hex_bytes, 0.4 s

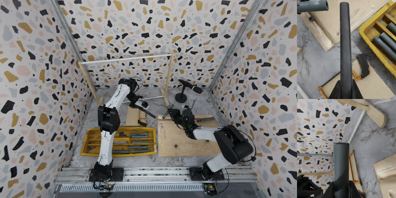R 166 751 511, -51 30 81, 35 93 -12, 18. L -33 727 508, 53 83 -19, -59 20 -79, 14. Camera 894, 1 77 64, 100 -1 0

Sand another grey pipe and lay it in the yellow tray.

74B7BF83D85485B802FFF8907C28957C0819864FFF
